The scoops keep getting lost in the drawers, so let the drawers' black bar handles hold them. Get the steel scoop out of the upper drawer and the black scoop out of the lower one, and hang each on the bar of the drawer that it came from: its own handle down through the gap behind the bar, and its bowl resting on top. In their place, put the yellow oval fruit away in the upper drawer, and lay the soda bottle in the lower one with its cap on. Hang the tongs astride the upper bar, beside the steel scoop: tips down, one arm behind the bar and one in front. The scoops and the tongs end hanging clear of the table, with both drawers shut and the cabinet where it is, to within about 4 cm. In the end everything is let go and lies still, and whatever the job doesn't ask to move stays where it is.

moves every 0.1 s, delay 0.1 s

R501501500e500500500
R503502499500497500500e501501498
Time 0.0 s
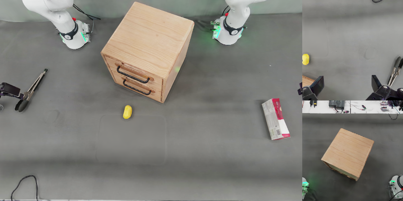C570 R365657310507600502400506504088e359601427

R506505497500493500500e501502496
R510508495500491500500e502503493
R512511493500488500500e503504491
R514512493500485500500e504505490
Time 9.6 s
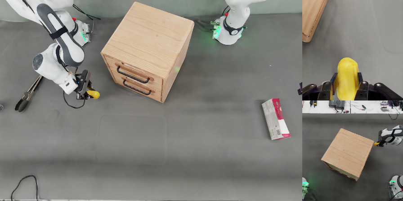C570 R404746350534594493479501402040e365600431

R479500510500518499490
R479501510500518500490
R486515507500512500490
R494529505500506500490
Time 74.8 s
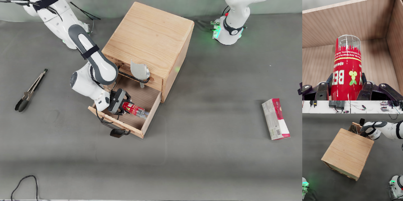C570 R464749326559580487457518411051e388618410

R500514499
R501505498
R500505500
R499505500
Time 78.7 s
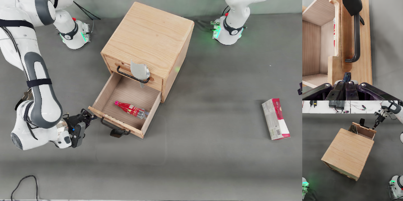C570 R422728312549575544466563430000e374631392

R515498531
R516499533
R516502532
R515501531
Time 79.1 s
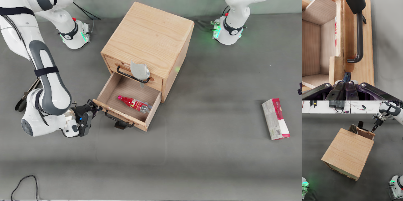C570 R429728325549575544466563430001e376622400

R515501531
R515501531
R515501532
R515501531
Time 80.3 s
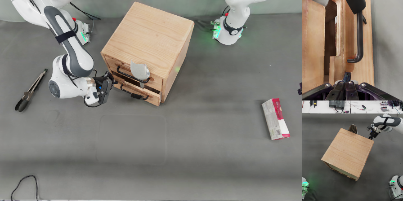C570 R447727362549575544466563430000e376606422

R509500517
R507500514
R504500508
R503500506
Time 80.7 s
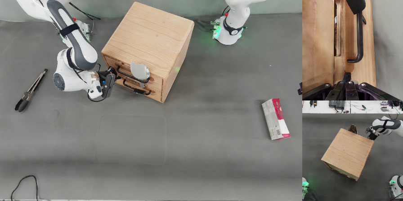C570 R449727366549576543466562430000e375604425

R503500506
R503500506
R497491498
R491482491
R485474484
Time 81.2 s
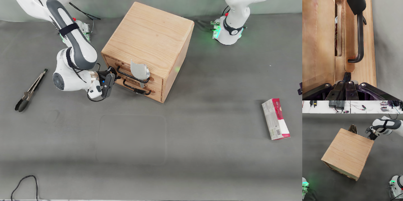C570 R448724365550575544466563430001e374604425

R482474482
R480470485500500500540
R476464484500500500540
R483476491501500500540
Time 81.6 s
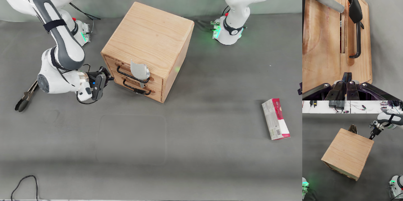C570 R439711357550575543466563430012e371603427

R494494498501500501537
R503508502500499501528
R502503500499500501520
R498498499500500500511
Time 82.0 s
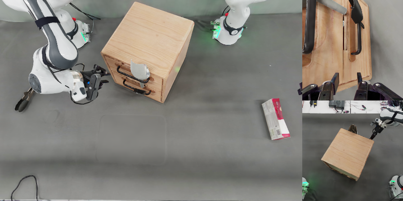C570 R438709357550575544466563430046e370602428

hold
hold
hold
hold
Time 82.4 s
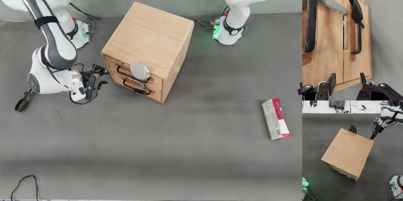C570 R438709357550575544466563430049e369602428

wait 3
R500500498500502500500e499500501
R500499492500507499500e498499502
R498496483500514498500e496498504
R494494475501520497500e493497506
R490491467501526496500e491496508
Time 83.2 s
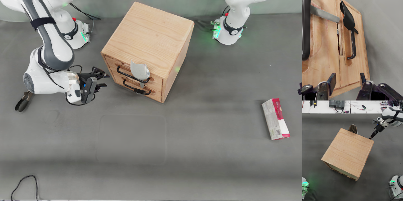C570 R437708349558574534455564438049e368601429

R484490460502532495500e490496508
R474489454504537494500e488495510
R463488451505541493500e487495511
R450489448506545492500e487495512
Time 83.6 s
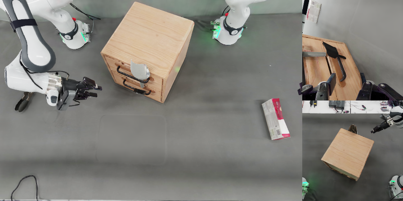C570 R425704329574568501435571474049e363600432

R435491451508548490500e486495514
R421493457510551488500e486495515
R407498467512554487500e485496516
R398503481513555485500e485496519
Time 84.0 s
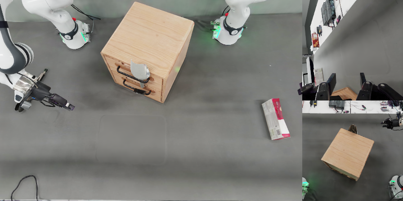C570 R391701309566560454451580535049e357598438

R393510498514555483500e485496519
R391518516515556481500e484497519
R395524535516556480500e485498520
R406529553515554479500e486498522
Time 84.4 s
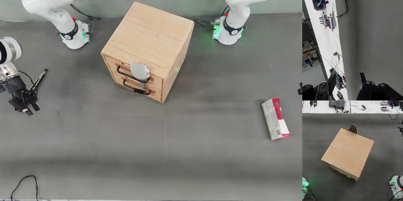C570 R343709314528561426522571567049e351597445

R419534566515552479500e488499521
R434537577515550478500e488500520
R453536582515548478500e489500520
R471534584514544479500e490501520
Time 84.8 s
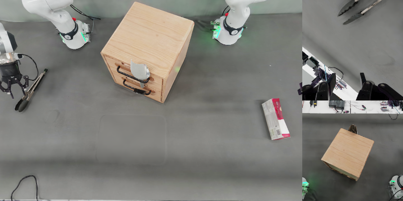C570 R312724346493576435585538536049e346597453

R486531581513540480500e491501518
R498526574512536481500e492501517
R507521565511531483500e493501515
R514517554509526486500e495501512
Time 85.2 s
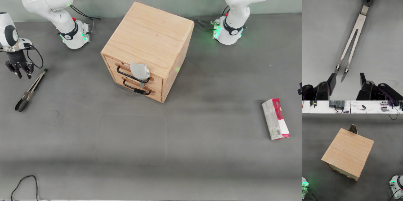C570 R309736378486589457599510487049e343597459

R515512542507521488500e498501509
R512508530505515492500e499501507
R508503516503508495500e498501505
R504501506501503498500e499500503
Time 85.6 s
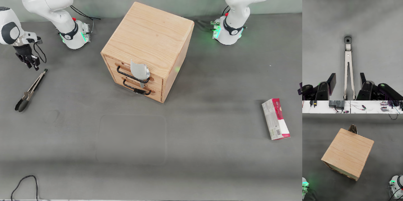C570 R313740391488594468594500465049e342597462

R503500501
hold
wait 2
R501513506
R501526511
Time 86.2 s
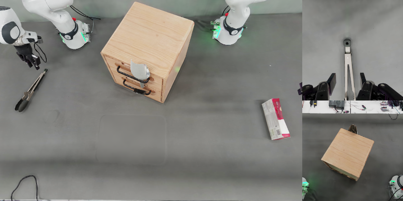C570 R314741392489594468593499464049e342597459

R500537509
R498536502
R497532494
R497532491
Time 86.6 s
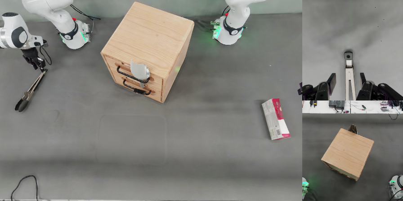C570 R313755394489594468593499464049e346598445

R499524492
R499517496
R498505497
R497501499
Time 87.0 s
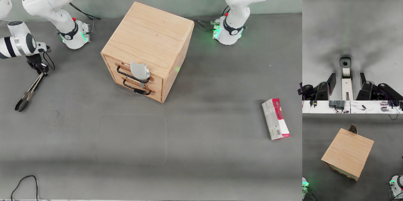C570 R313763391489594468593499464049e353601430

R500500501500499500460
R501500500500499500460
R501500500500500500460
R501500500500500500464
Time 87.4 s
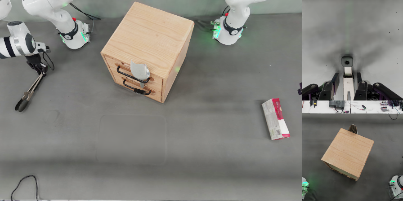C570 R312763391489594468594499465028e353601430

R501500500500500500473
R501499500500500500479
R500482501500500499479
R500465500500500499480
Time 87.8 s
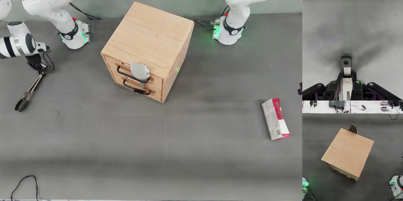C570 R313761392489594469594499465021e348600437

R499454499500503496490
R497456501502506493490
R500477500503503495490
R501493499
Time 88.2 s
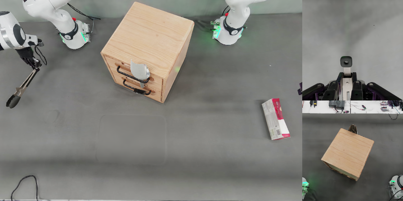C570 R314745392495596471591492460021e332600460

R496503500
hold
R501499498
hold
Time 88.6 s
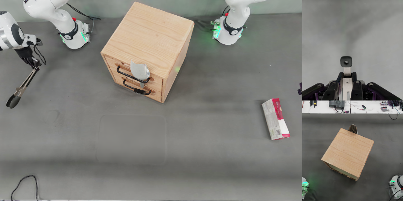C570 R313745392494596471591493460021e329601462

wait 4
R499499497499499501490e500500501
R499496489498494502490e501500501
R500491478495488504490e501500500
R501486465493483506490e502499499
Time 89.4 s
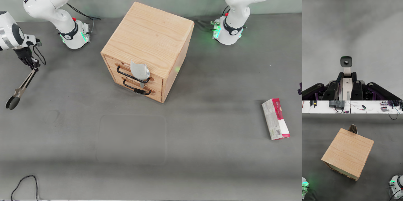C570 R313743387494594467595495469021e329601462

R502480455491479508490e502499500
R507475447489474510490e502499499
R511468440487469513490e503499501
R517461435485466515490e503499502
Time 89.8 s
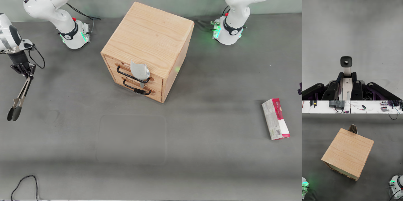C570 R315732364496586450599510509021e330601462

R527454432484464517490e504499501
R535446431482462519490e505498501
R545440433481460522490e505498502
R555434438480459524490e504499502
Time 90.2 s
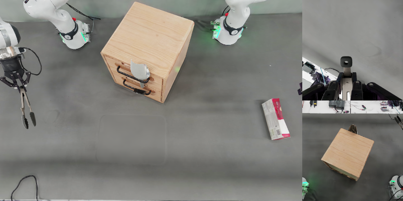C570 R330709335508570429571546554021e331600463

R564427443478459525490e503499503
R574423453476458526490e504499504
R581422464475459527490e505499505
R584422476473461528490e505499504
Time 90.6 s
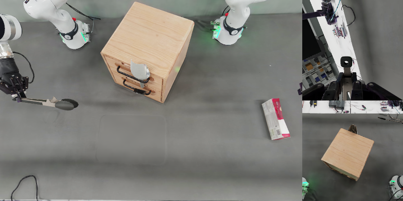C570 R361675314533550420505584554021e333600465

R589422488472462528490e504499504
R590424500471463527490e504499505
R588428512471465527490e503500506
R585434522470468526490e503500506
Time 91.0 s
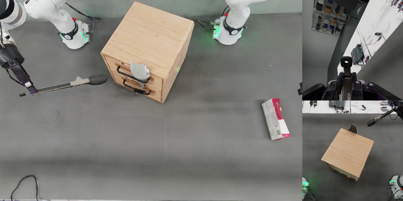C570 R400641313559534427449586498021e335600467

R581440530471470524490e503500506
R575447536472472523490e503500506
R567453540473474521490e503500506
R560460543474477519490e502500506
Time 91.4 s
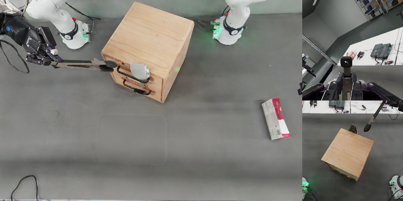C570 R433616328577528442437549440021e336600470

R551467541476480516490e502500505
R543475537479483514490e501500503
R536480534483485512490e501500502
R527486528487488510490e501500502
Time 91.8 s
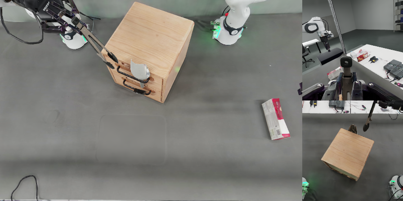C570 R452603345584528454450511414021e336600472

R518491520491492507490e501500502
R510497511495496503490e500500501
R504502504e500500500
R501503500
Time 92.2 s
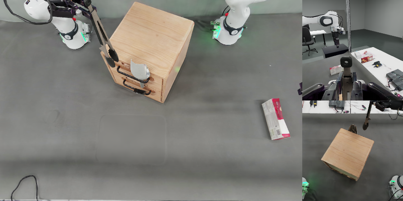C570 R457599350586529458456500410021e336600473

R501503500
R501503500
R501503500
R501503500
R501503500
hold
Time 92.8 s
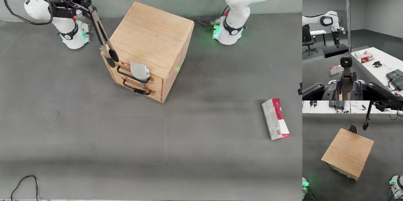C570 R457600350586529458456500410021e336600473

hold
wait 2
R503513502
R507527503500499500490
R508535503
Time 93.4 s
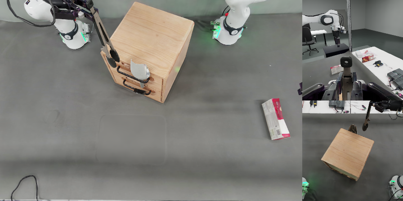C570 R458606351586529459457500410021e336600472

R507531502
R505529502500499500490
R504531502
R502532500
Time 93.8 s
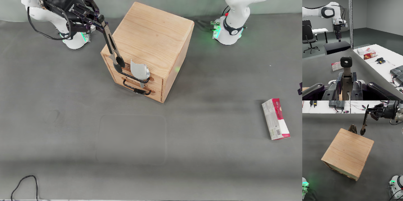C570 R461619352587530460458501409021e334600468

R501531500
R500532500
R499531500
R499531500
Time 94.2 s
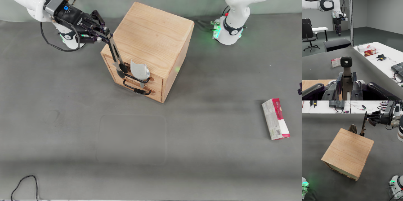C570 R461633352587530460458501409021e333600463

R500531500
R500532500
R500532500
R500531501
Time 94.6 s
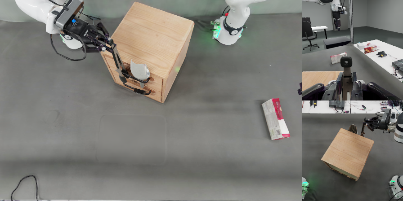C570 R461647353587530460458501409021e334599459

R500531500
R500532500
R500532500
R500531500
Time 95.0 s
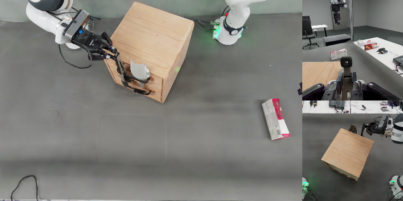C570 R461661353587530460458501409021e339598457

R499531499
R499531499
R500530499
R500521500
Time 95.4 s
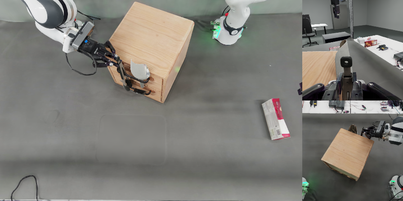C570 R461674353587530460458501409021e344597455

R500513500
R499504500
hold
R499500499500500500514
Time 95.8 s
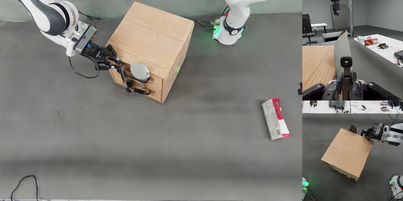C570 R461678353587530460458500409021e347596454

R499500500500500500512
R499499500500500500512
hold
R490496505
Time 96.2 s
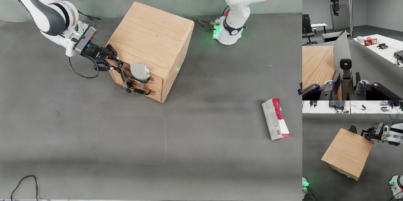C570 R461677353587529460458500409033e345597455

R480492510
R474488512
R475487511
R477483505500500500540
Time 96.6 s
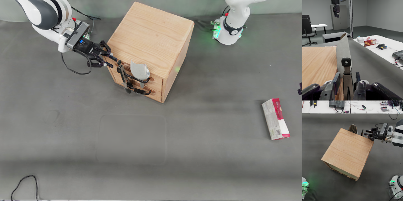C570 R452673356587529460458500409033e336599460

R477476501500500500540
R475468497500500500540
R475467497501500501540
R486481498501500501536
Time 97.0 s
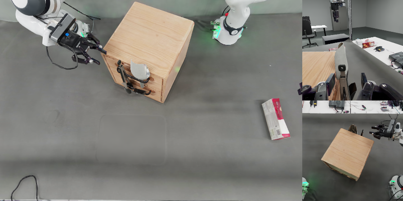C570 R442660355587529459457500410062e325603466

R497497501501500501527
R502508501501499501519
R501501499500500500510
R499498499
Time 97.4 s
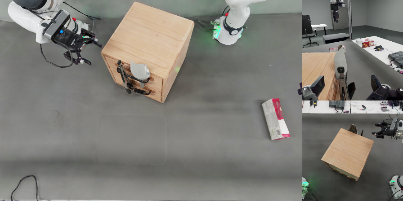C570 R441659355587530460458500409089e322605467

hold
hold
hold
hold
